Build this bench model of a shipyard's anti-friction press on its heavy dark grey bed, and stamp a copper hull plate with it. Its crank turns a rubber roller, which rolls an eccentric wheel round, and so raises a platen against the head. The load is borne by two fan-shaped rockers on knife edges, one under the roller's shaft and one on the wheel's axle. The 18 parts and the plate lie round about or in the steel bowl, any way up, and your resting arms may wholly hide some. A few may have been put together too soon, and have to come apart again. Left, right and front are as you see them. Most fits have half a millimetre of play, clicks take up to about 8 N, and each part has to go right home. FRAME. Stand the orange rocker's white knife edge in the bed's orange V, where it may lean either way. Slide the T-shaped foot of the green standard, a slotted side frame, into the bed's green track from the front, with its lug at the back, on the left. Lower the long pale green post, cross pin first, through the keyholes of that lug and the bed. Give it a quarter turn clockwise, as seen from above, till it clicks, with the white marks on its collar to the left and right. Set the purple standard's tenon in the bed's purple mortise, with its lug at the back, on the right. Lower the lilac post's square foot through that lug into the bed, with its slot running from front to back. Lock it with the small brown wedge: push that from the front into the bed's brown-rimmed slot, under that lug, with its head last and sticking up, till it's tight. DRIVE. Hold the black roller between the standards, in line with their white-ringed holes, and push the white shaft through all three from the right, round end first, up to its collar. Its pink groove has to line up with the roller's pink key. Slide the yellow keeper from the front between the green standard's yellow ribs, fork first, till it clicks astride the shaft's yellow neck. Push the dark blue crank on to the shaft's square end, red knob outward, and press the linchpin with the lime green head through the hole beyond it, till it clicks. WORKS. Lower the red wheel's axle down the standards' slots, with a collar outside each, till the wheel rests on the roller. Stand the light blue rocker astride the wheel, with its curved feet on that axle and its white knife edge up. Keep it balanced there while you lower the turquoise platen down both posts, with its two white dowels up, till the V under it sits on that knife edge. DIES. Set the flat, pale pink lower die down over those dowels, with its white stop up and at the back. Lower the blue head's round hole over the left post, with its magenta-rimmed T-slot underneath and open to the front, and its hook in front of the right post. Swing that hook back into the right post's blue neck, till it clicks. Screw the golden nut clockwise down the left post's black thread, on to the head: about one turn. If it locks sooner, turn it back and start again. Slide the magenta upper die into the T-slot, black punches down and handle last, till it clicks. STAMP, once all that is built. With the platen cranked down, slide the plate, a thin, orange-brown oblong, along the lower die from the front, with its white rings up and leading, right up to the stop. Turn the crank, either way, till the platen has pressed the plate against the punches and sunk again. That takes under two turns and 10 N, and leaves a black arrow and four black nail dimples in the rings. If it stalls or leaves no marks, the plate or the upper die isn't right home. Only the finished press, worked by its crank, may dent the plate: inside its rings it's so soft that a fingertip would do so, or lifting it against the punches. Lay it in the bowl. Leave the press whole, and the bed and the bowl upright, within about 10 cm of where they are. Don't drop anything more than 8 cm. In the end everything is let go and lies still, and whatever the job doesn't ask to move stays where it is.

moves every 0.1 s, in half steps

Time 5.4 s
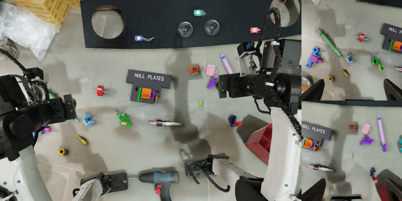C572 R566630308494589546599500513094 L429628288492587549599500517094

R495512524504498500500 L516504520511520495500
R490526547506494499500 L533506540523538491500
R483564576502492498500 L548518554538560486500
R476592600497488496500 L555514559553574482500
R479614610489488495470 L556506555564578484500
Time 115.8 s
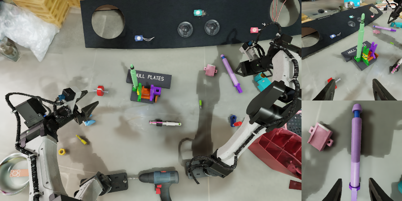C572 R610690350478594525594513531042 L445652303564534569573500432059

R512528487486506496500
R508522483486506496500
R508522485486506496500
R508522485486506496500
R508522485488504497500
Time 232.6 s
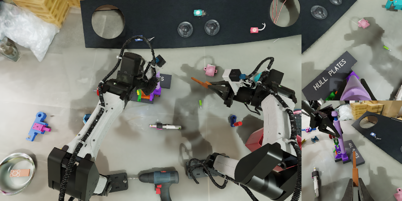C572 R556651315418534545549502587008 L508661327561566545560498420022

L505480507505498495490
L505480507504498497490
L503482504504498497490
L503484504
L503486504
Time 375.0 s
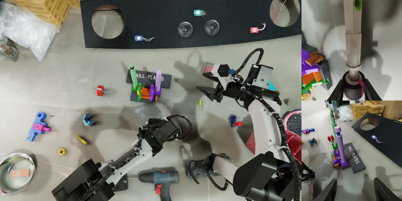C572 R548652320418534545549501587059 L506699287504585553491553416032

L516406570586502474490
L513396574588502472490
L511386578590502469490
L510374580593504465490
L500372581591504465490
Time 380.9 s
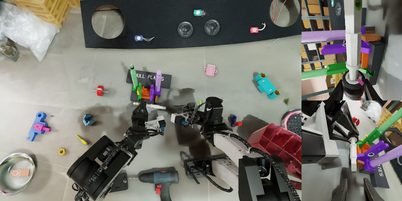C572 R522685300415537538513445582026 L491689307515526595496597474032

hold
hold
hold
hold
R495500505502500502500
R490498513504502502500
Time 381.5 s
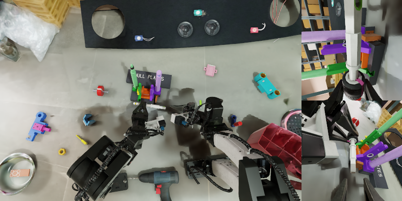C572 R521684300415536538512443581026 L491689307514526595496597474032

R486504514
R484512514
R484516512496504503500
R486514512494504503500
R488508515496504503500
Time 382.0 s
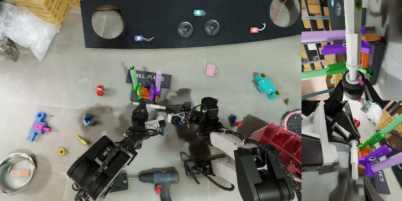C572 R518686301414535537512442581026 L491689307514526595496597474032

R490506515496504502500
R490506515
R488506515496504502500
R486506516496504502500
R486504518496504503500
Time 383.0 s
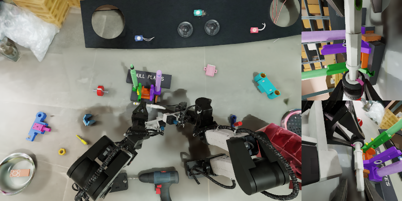C572 R514689301414536536511444582026 L491689307514526595496597474032

R498496514
R498498514
R499500512
R499498512
R499494512
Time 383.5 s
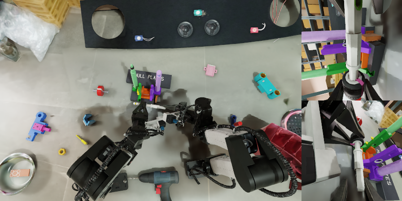C572 R514690302414536537513445583026 L491689307514526595496597474032

R499492510
R499496506
hold
hold
hold
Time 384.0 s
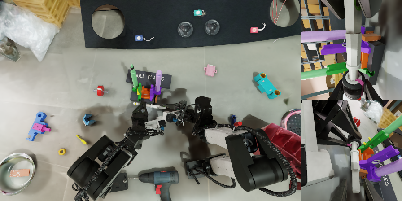C572 R513689303414536537513445582026 L491689307514526595496597474032

hold
R500500500500500498474
R500500500500500498474
R500500500500498498491
R500500500500498498490
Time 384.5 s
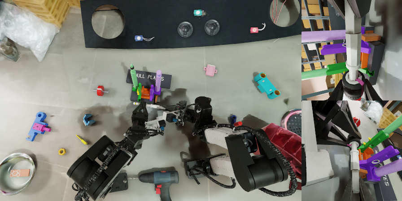C572 R513689303414536537513445582010 L491689307514526595496597474032

R500500500500498500490
R506502497498500498490
R515504496
R517504492
R521504491
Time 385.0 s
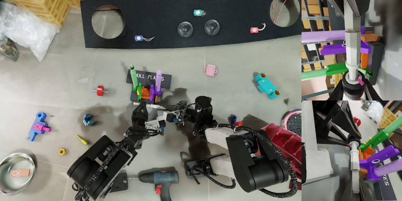C572 R514689303414536537512445582010 L492689307515526595496596474032

R521504491
R523504491
R523504491
R523504491
R523502493
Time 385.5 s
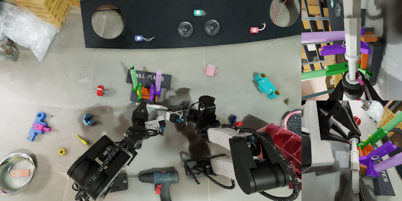C572 R517689303414536536512445583010 L492689307515526595496596474032

R523500495
R519500496
R513500495
R508500497
R508500497
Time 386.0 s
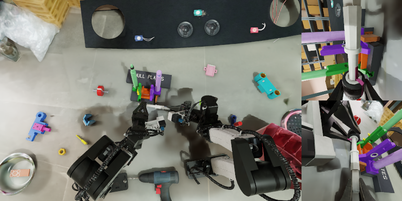C572 R519689302414536536512445583010 L492689307515526595496596474032

R506500497
R506500497
R504500497
R504500498
hold
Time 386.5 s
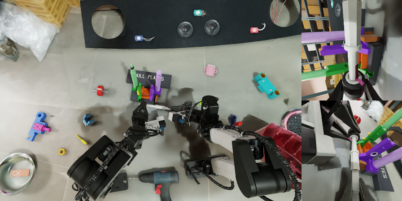C572 R520689302414537537512446583010 L492689307515526595496596474032

hold
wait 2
R505502495
R509504491498498500490
R513502490
R515502490
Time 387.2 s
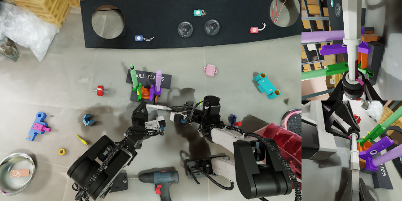C572 R521689302415537537512446583010 L492689307515526595496596474032

R515502490
R515502490
R513502490
R513502492
R513502492
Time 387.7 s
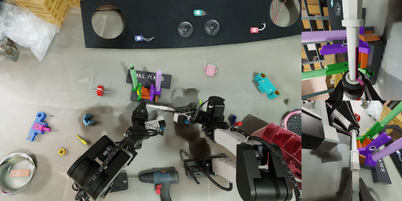C572 R525689301415537537513446583010 L491690307515526595496596474032

R513500492
R511500493
R509500493
R509500493
R509500491
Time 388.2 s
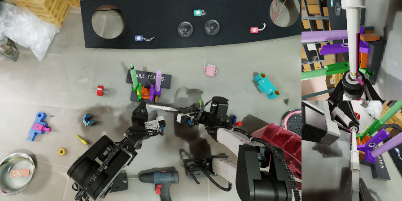C572 R528689300415538538513446583010 L491690307515526595496596474032

R508500485498494502490
R505500476498490504490
R517496474499488506490
R528490471499486508490
R532482484503490510490
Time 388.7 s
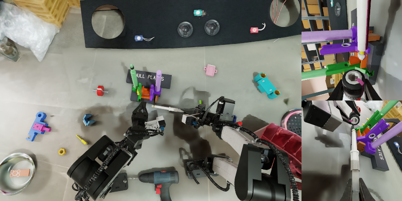C572 R536690300418541540513445582010 L491690307515526595496596474032

R529480493503492510490
R508486487499492512490
R492492483496490514490
R480492479494488515490
R480492481494490515490
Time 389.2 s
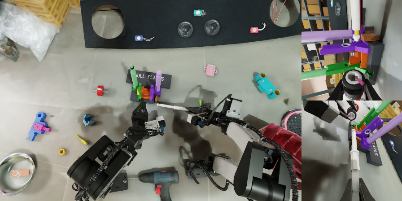C572 R540689301419541541511442580010 L491690307515526595496596474032

R482490484494492515490
R483490488494492515490
R485492488494492515490
R489492493497494512490
R493492495499498506490
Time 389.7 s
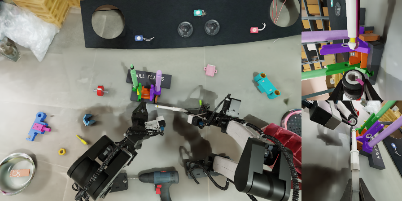C572 R539689299415537538513445583010 L491690307515526595496596474032

R496494498
hold
hold
hold
hold
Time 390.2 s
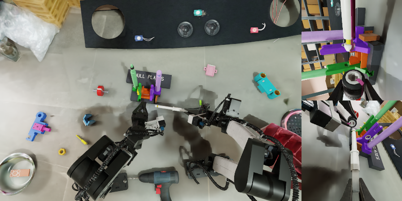C572 R539688299415536538513445582010 L491690307515526595496596474032

hold
hold
R498504498
R498504498
R500504518502498500490 L505500511498502502490
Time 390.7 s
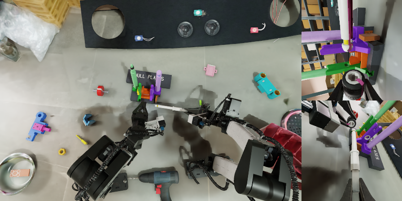C572 R538688299415536538514445583010 L491690307515526595496596474032

R501504538506498501490 L508502521495502505490
R501508559 L510496537498502504490
R503506575506498501490 L511490546
R506502579508498501490 L511500544498502504490
R507504577506500499490 L511510540496504503490
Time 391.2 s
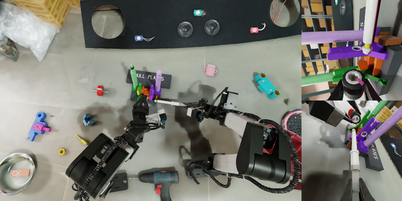C572 R538690308414535536513446584010 L492685314514522597497597478032

R505502559 L510522533493504505490
R501502544 L506534531491502507490
R499502538 L506538519489502507490
R500504536 L505534511489504507490
R500504536 L503530504491504505490
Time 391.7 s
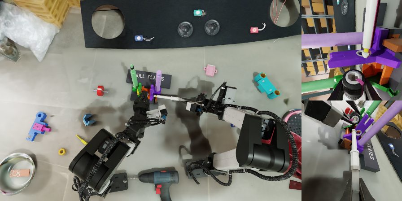C572 R537690313413534535513446583010 L493685318514522597498598479032

R500506534502500496490 L503530504491502505490
R503506529 L504528502491502505490
R505506525 L504526502491502505490
R506508519 L504522502493502505490
R506508517 L502518502494502503490
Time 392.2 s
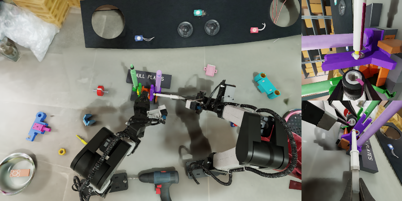C572 R537689315413534535512446583010 L493687319514524596496597476032

R506508517 L500514500496502503490
R506508515 L500506500
R505506511
R503506506
R503504504
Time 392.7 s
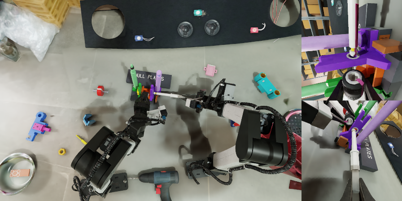C572 R537690317413535535512446583010 L493689319514526596495597475032

R502502504
hold
hold
hold
hold
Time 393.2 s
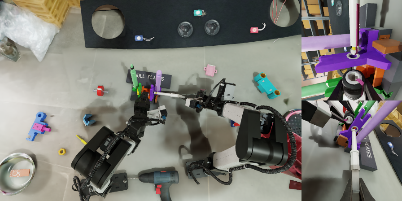C572 R537691317414535536512445583010 L493689319514526596495597475032

hold
hold
R498500502
R498498502502502500490
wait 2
R498502496
R497502494
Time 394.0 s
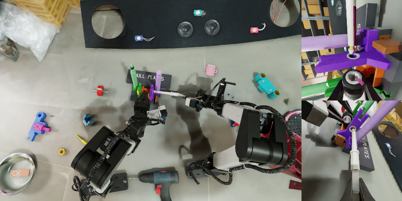C572 R537690318414535537512443581010 L493689319514526596495597475032

R497504492
R499504492
R499500494
R500498498
hold
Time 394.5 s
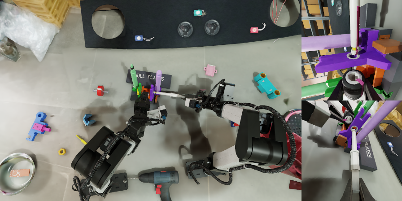C572 R537691317414535537513445583010 L493689319514526596495597475032

hold
hold
hold
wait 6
R498500500 L501504508
R496498502 L504506517498502500490
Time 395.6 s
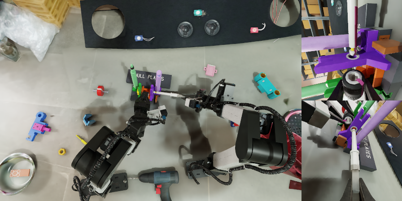C572 R537690317414535537513445582010 L494689319515526595495597475032

R496498502 L503506523
R494498503 L501504524
R494498503 L500508518498500500490
R492498503 L501514512
R493498505 L501512510
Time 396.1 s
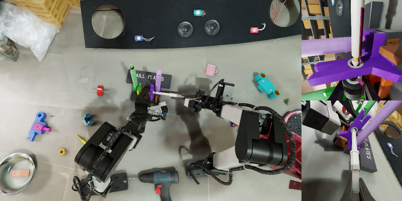C572 R536690317414535537513445582010 L494689323515525596496597475032

R493498505 L499510510
R493498505 L499508508
R493500505 L500506504
R491498505 L498506500
R492498503 L498508500
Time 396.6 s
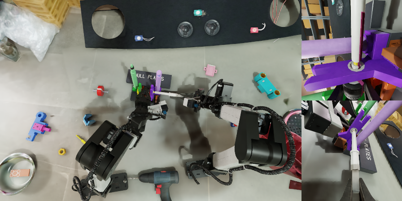C572 R535690318414535537513445582010 L494690324515525596496597476032

R492500501 L498506500
R492500501 L498508500
R492500501 L498506500
R494500501 L500506500
R496500500
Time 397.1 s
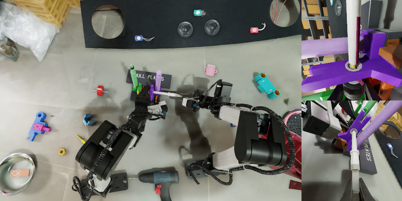C572 R534690318414535537513445582010 L494690324515526595495597474032

hold
hold
hold
hold
hold
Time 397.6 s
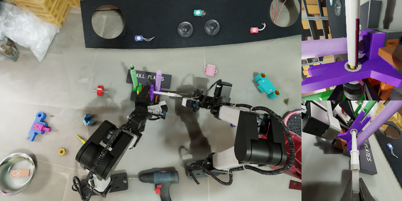C572 R534690318414535537513445582010 L494691324515526595495596474032

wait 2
R494498499500496504490
R490494497499494506490
R488494499499494506490
R486494500499494506490
R484494500499494506490
R484494500499496506490
R484494500499496506490
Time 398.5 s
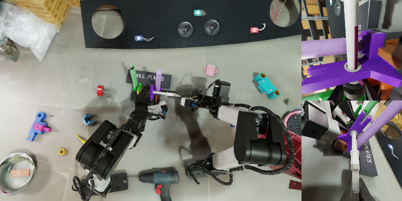C572 R532690318414535537512445583010 L494691324515526595495596474032

R484496500501496506490
R486496500502496504490
R490498503502498504490
R491500505500500502490
R495502505
